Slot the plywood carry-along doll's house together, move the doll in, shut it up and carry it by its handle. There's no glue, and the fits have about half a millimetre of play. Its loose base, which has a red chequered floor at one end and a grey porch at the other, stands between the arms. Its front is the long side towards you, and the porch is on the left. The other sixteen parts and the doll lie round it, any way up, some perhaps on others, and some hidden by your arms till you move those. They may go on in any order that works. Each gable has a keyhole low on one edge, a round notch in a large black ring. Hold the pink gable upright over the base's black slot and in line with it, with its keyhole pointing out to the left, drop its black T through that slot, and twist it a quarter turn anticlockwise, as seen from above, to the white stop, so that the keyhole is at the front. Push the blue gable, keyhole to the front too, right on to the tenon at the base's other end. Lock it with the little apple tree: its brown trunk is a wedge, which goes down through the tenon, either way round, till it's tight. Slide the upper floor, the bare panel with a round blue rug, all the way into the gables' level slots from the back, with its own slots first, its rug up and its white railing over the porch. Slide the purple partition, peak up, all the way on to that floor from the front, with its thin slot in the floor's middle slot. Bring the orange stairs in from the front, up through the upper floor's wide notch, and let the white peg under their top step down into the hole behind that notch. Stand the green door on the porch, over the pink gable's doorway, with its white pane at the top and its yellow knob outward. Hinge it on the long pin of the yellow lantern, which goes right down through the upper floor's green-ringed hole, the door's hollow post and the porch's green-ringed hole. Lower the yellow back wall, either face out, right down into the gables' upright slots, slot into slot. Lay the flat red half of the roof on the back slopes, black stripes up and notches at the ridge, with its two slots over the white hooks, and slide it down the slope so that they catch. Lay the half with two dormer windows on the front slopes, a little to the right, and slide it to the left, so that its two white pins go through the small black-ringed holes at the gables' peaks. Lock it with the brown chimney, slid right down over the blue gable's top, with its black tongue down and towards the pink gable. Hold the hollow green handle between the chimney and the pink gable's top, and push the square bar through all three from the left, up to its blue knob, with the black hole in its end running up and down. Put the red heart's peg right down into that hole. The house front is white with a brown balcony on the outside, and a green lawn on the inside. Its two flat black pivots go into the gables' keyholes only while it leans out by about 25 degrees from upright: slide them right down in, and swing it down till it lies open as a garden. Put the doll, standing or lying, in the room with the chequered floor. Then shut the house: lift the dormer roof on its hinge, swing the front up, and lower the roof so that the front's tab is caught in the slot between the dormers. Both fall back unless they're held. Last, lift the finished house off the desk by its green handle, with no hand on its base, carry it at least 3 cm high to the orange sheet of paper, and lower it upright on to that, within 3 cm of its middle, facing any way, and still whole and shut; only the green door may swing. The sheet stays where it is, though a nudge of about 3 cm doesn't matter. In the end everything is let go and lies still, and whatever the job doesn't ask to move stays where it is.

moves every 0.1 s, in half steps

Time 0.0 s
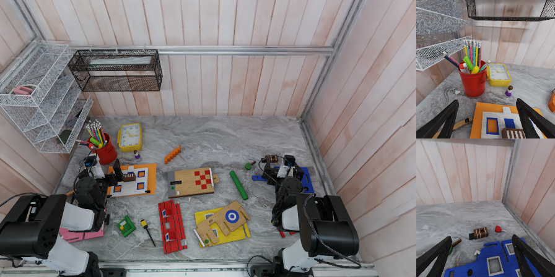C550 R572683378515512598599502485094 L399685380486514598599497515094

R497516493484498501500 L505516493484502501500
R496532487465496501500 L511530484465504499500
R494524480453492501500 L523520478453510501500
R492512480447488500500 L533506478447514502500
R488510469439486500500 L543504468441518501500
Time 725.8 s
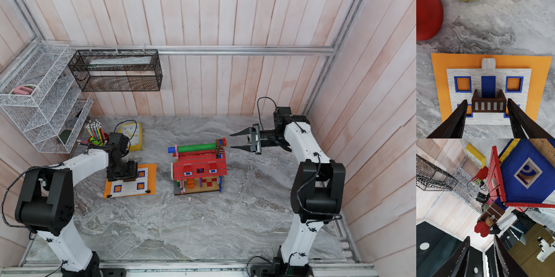C550 R520651377402521507507561421037 L416709376498597526599499511065

L505510517506500499500
L504514513
L502512511
L502512509
L502510509502500498500
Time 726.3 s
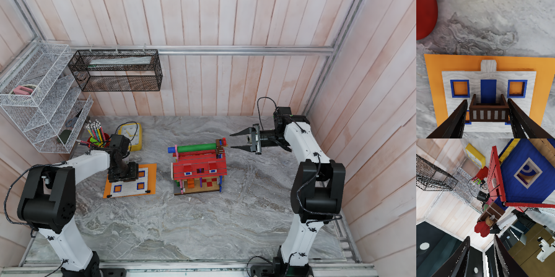C550 R520651377402521507507561421037 L416712376498597526599500511065

L502512509
L502508509
L502504509
L502498509
L504498509
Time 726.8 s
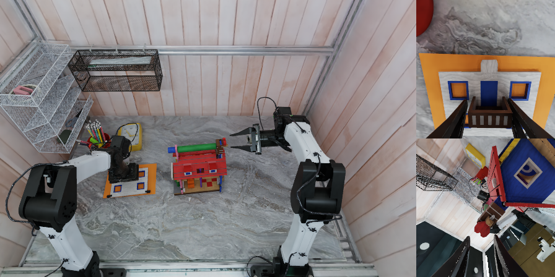C550 R520651377402521507507561421037 L416714376497597525599500511065

L502498509
L504498509
L503498507
L503498505
L504498503
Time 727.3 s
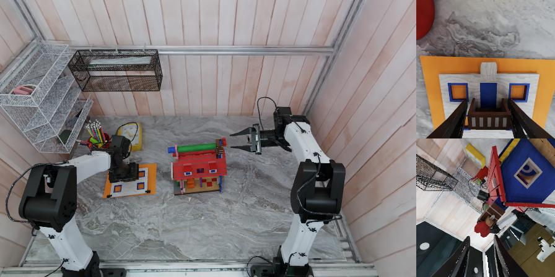C550 R520651377402521507507561421037 L416714377498596527599499511065

hold
hold
hold
L502498500500500500472
L502498500500500500472
L502498500500500500485
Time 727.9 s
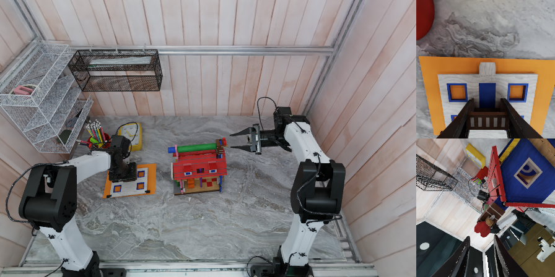C550 R520651377402521507507561421037 L416714377498596527599499511050

L502498500500500500489
L502500500500500500489
L502500500500500500489
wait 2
R502492488507496497500 L498482489494500501490
R506486479513492494500 L496462481489500502490
R501480474522486492500 L498434481491500502490
R493478474531484490500 L500408488
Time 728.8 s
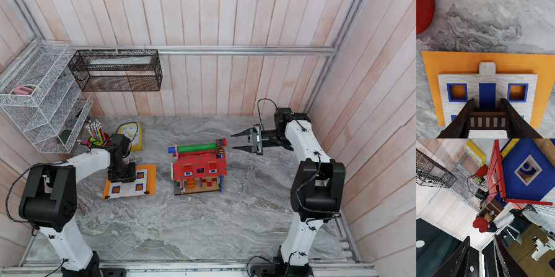C550 R520650375402521505510564424037 L416712375497598522599500511050

R487482473531484488500 L503396496503500505490
R485488473533484486500 L505386495515498507490
R481486472535482487500 L509386487523498509490
R478480469537480487500 L508388481526496511490
R474476464544478486500 L512416462536494513490
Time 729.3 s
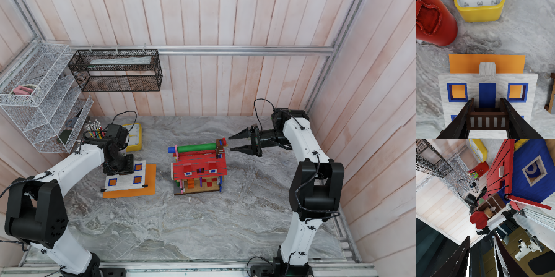C550 R518649372403524500519577439037 L418693374495595531599502510050

R471476460548476485500 L516448440544492515490
R478478465539480487500 L509476447536492513490
R482474466539482489500 L509488455533490511490
R484472466537484489500 L510494469535488509490
R483472464539482489500 L512506451535488509490
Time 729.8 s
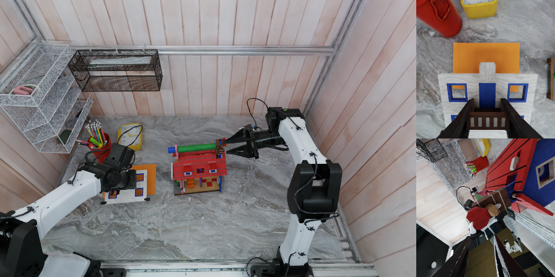C550 R515649368404528495527585454037 L422692361489589544599507510050

R484470466534484491500 L512498460531490506490
R484474466533484490500 L511490464534490505490
R484476466535484489500 L514488462534490505490
R481476462537482489500 L517496444533490507490
R485476464533484490500 L511494455527490505490
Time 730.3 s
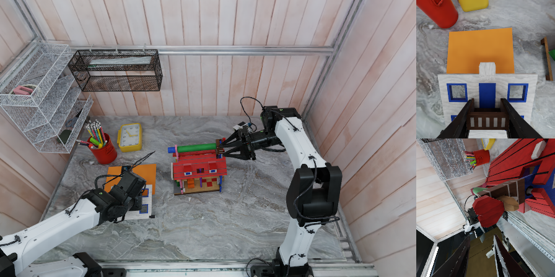C550 R511647364406532490533590472037 L429696346487582555599510507050

R484478466533482490500 L511486457530492504490
R482484466533482490500 L514482452534494505490
R479484463534480491500 L519480436536500505490
R484482466531482490500 L510480451532498504490
R481484464534480491500 L506470458534498503490
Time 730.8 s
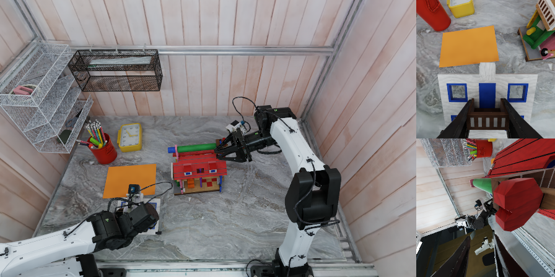C550 R508647360408536485538592488037 L438695334492574567599511500050

R478486459537476489500 L512460460537504499490
R478486459537476489500 L514458462535508499490
R474488456539474489500 L517454465536512493490
R472490454541472488500 L521450467536516491490
R479490461535476489500 L516454479532512492490
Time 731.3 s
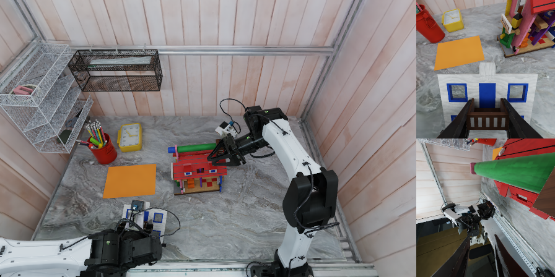C550 R503649354412542477541591506037 L445691324504564577599509487050

R476494458537474489500 L525452478531518490490
R471500460539472487500 L533450478529522487490
R476496465535476489500 L530452482525520487490
R469500459537472489500 L538452483523522486490
R465506458537468487500 L548450483521524486490
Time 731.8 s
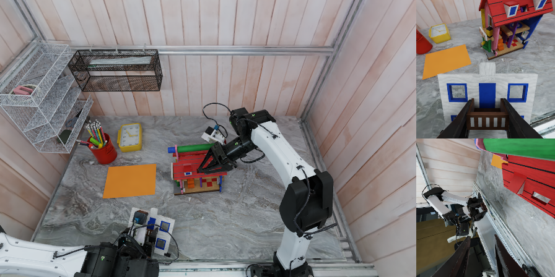C550 R495652346420551468544586527037 L454686317523555580595505469050

R455514450542464484500 L557448481521530488490
R448520445542460484500 L557448481519530487490
R447522451542464486500 L560442498520528490490
R449524457539468487500 L564438509520528492490
R461520472534476491500 L557444513520522494490
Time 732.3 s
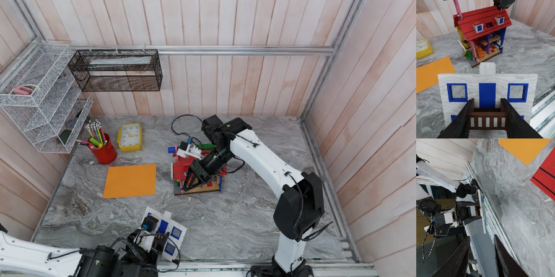C550 R485656335433562459540577550037 L464681313540549577588504452050

R468518477530482492500 L537454518513514494490
R473518482524488494500 L523464517509508496490
R475518483519490496500 L513470517507502495490
R479514484517492497500 L509472514505500493490
R482508490515494497500 L508474512504500491490
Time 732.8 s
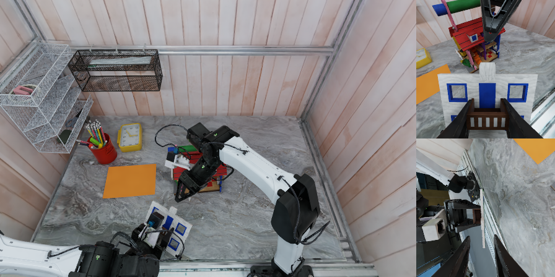C550 R479661329440568457536570561037 L468677316543546577585508448050

R487504491513496496500 L506474509504500491490
R489504492511498498500 L505476507504498491490
R492506490509498498500 L505478505504498491490
R494506489507498497500 L505478505502498490490
R494502489507498497500 L505478505502498490490
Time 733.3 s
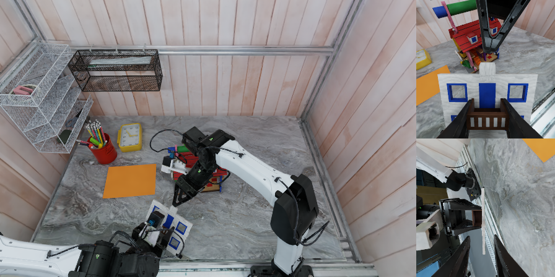C550 R477663327442569456535569563037 L468677317544546577585508447050

R494500491506500499500 L503480505502498490490
R497498495506500499500 L503482505502498492490
R498496500508502500500 L502488502
R498490502508502500500 L502492502
R498492500508502500500 L500494502
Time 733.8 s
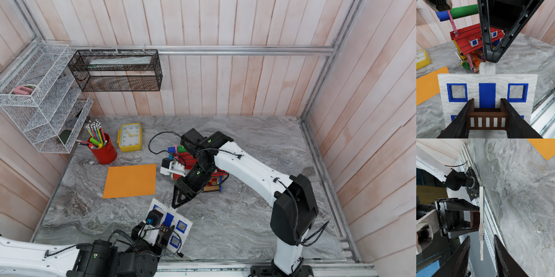C550 R476664326443569456535570563037 L469675317545544578585505448050

R500490500508502500500 L502494502
R500490500508500500500 L500496502
R502490500506500501500 L500496502
R502490500
R500492500
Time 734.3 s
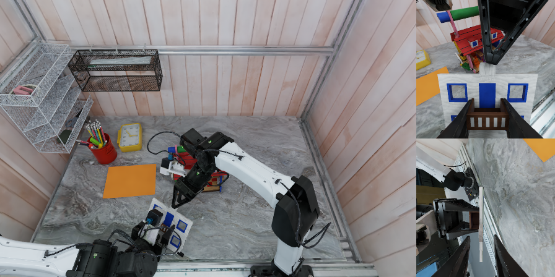C550 R477664326443570458536568564037 L469674317545544578585505448050

R500494500
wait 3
R494500499
R488504500502502500500
R484508497
R484512497
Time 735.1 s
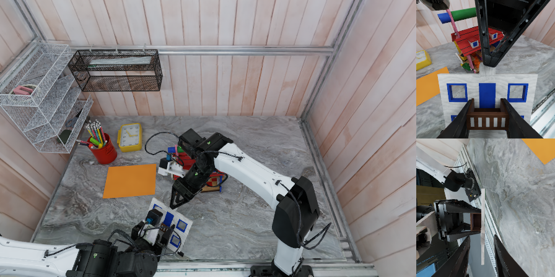C550 R475663325443571459535567565037 L469674317545543578585505448050

R487516495
R489520494
R489520496
R487520495
R485522495
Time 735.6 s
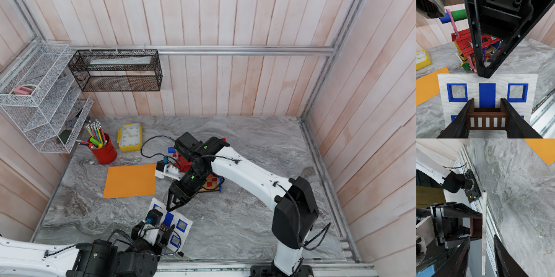C550 R472666324442571459535567565037 L469674317545543578585505448050

R485526493
R487526493
R489522496
R493522496
R493522493
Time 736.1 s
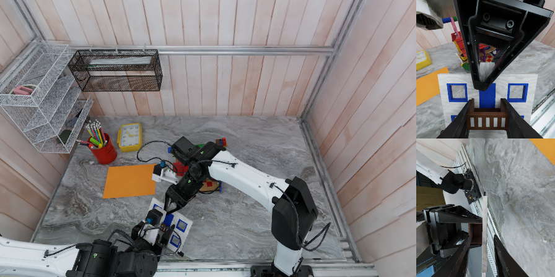C550 R470669322442571459536567565037 L469674317545543578585505448050

R496524489498500498500
R497516493
R498510498
R500508500
R502508500
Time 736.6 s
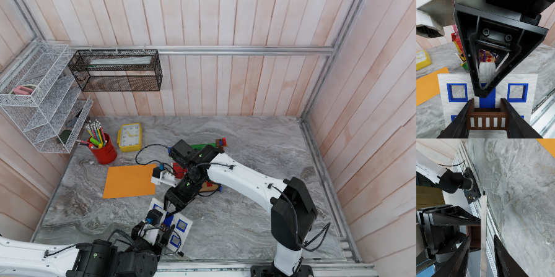C550 R469670321443571459536567565037 L469674317545543578585505448050

R502508500
R502508498
R502508498
R502504500
hold
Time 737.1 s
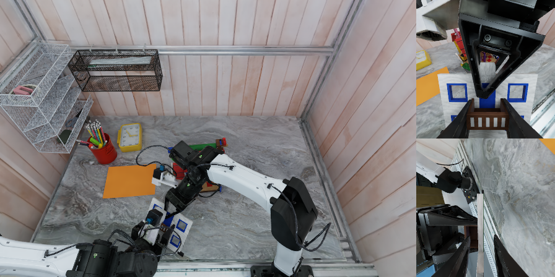C550 R470671321443571458536567565037 L469674317545543578585505448050

hold
hold
R500500500500500500464
R500500500500500500464
R500500500500500500485
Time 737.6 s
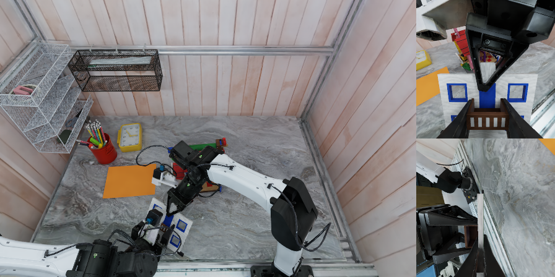C550 R470671321443571459536567565006 L469674317545543578585505448050

R500500500500500500495
R500500500500500500495
R500500500500500500495
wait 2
L500500500500500500517
L500500500500500500517
L494504501500498502513
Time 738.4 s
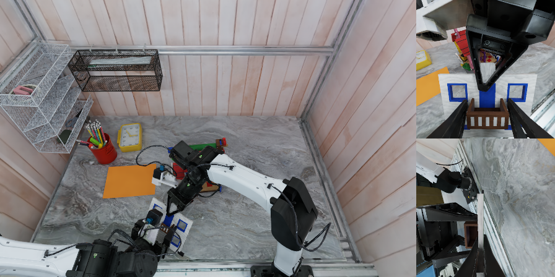C550 R470671321443571459536566565006 L469674317545543578585505448065

L487508504501496504500
L474500489501494504500
L460492474501492504500
R500500500502498500495 L463480460500496502500
R502502502506498501495 L466474455500500500500
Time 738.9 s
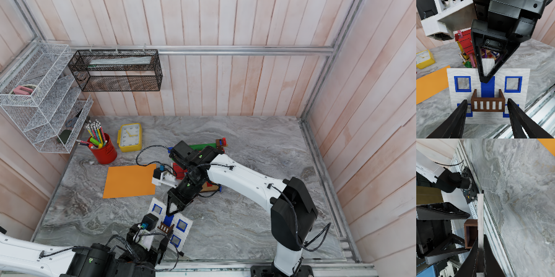C550 R470671321443572459537566565006 L466671313544543578586506449066

R506506509516494501495 L475484471500500500500
R511510514526490501495 L485496485502500502500
R516514522539486500495 L488506498
R521516527547482499495 L492506500
R525516529554480496495 L494504501
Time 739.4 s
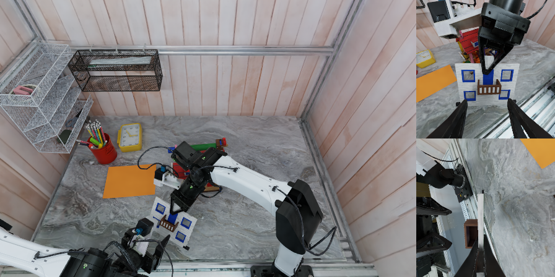C550 R473673324446578468533554577006 L465669310545543578585505448066

R526516532556478497495 L496504501
R526516536556476495495 L496504499
R527514540556476493495 L496504499
R526514542557476491495 L496504499
R528512542557476491495 L496502499
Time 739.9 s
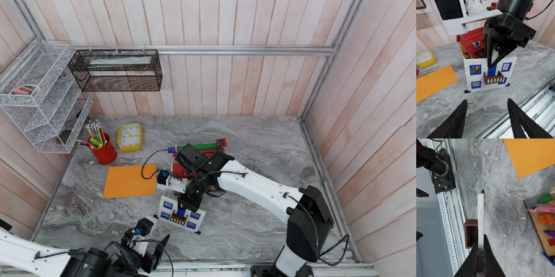C550 R479675329452587487523527594006 L464669310544543578586506448066

R528508542555478489495
R530506547555478489495
R529504549556478487495
R531504549556478485495
R531500551556478483495
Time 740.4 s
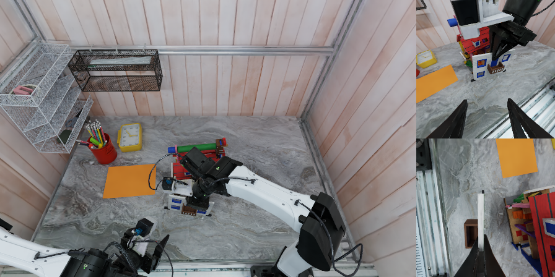C550 R485676334458591506512499599006 L464670310544543579585506448066

R530498553554478482495
R531496557555480480495
R531496559553480480495
R529496559547484481495
R525498558542488482495
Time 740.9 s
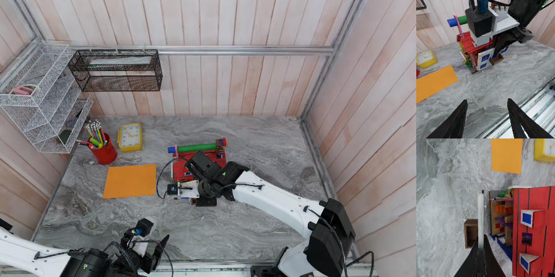C550 R491676342467590528495469595006 L464670310544543578585506448066

R519504551529492487495
R517510546520498490495
R511506537513500494495
R505502525511500496495
R500502518509500498495
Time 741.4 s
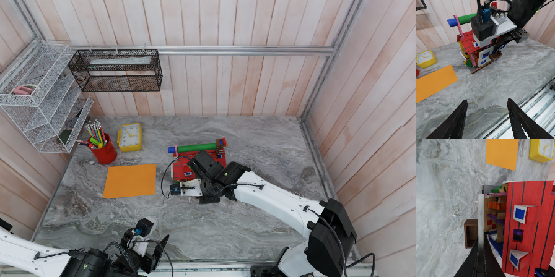C550 R493677346469589534491462592006 L464670310544543578585506448066

R501502516507502497495
R501502515506502499495
R499502514
R500502512
R500502510
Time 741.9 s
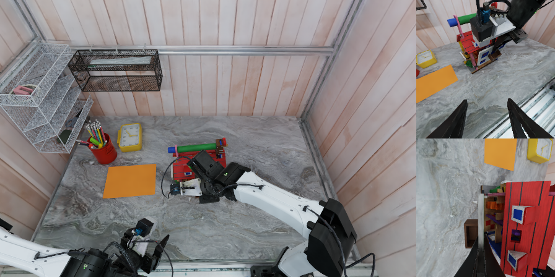C550 R493677347469588536491460591006 L464670310544543578585506448066

R501502506 L498502500
R501504504 L498502502498498498500
R500504500 L508500491493496493500
R500506500 L518496481489494486500
R500506498 L542508474483494480500
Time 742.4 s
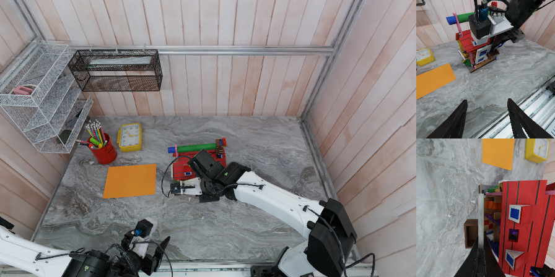C550 R493677348469588537491459591006 L466670308545544578586502449066

R500506498 L562518474480492476500
R500504498 L570528477478490475500
L556518483480494478500
L552516486480496478500
L545520489483496482500
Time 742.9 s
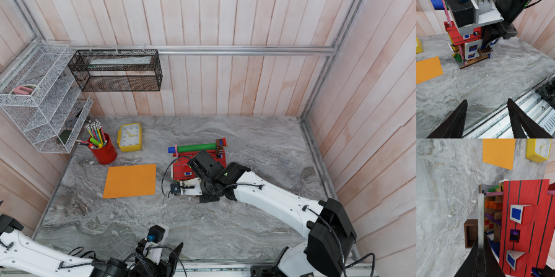C550 R493677348470588537491459591006 L475675305545545577588492453066

L544528492484496487500
L538528493485498491500
L534522494486498489500
L525518495487500491500
L519520496489498496500
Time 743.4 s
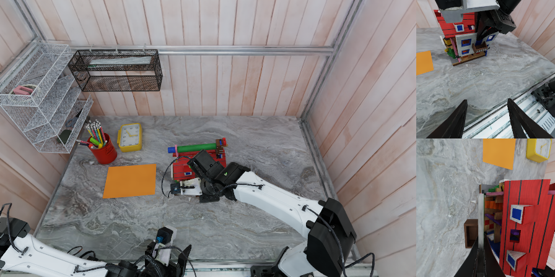C550 R493677348470588537491459591006 L480679304546546576588487455066

L515522499492498500500
L510526502493498503500
L510524502493498503500
L509520504492498500500
L508518502492500500500
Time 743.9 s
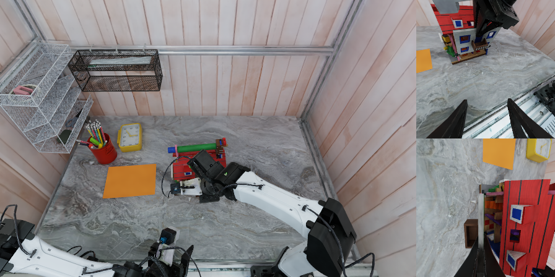C550 R493677348470588537491459591006 L481682305544547577589488457066

L506514501492500500500
L504512499494502501500
L502514498493502503500
L502514498493502503500
L502514500493500503500
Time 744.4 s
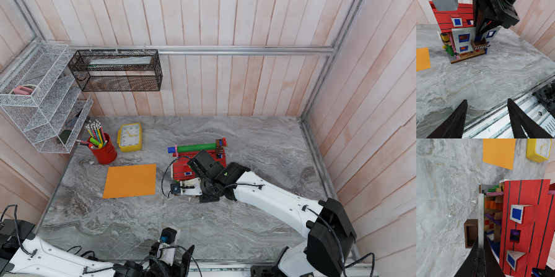C550 R493677348470588537491459591006 L482682305544548576589486457066

L500512500
L500508500
L500504498
hold
hold
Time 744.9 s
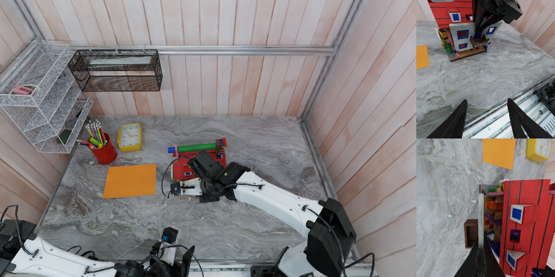C550 R493677348470588537491459591006 L482683304544550575589487457066

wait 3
R499500504
R496500507
R496502509
R495500513
R497498516
R497496516502500500495
